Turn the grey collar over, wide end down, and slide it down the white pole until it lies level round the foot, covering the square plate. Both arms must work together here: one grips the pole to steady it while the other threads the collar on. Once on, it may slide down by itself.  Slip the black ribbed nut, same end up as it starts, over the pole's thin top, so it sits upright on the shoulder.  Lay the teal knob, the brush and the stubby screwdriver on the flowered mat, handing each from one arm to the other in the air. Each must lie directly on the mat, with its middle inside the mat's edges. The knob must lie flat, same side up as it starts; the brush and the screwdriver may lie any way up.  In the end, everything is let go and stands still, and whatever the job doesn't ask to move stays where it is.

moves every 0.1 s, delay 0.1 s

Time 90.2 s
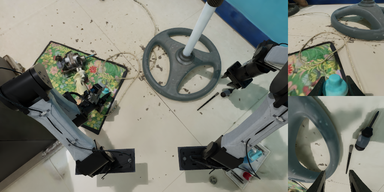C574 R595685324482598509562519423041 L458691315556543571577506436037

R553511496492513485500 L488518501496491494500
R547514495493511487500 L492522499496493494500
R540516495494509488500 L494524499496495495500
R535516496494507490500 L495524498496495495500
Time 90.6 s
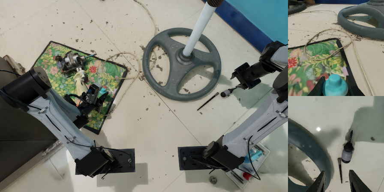C574 R607690324491599505553509415041 L454696317552541575581504442037

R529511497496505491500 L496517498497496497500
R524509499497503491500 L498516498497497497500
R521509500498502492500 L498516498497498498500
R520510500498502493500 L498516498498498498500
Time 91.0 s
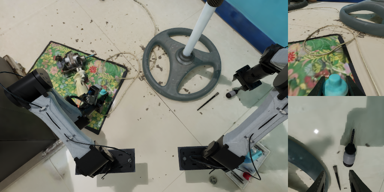C574 R611695323494600502550505413041 L453701317551540576582502443037

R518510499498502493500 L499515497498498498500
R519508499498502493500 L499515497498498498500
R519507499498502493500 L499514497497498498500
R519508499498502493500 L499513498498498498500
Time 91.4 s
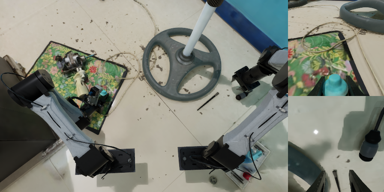C574 R611698323494600502549505413041 L453704317551540576582502443037

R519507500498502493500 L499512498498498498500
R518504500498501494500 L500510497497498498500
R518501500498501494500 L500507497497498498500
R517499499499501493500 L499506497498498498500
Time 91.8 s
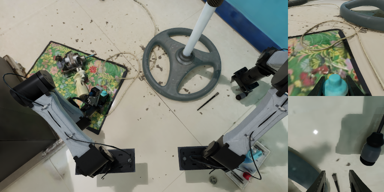C574 R612700324494600501549504413040 L453706317551540576582502443037

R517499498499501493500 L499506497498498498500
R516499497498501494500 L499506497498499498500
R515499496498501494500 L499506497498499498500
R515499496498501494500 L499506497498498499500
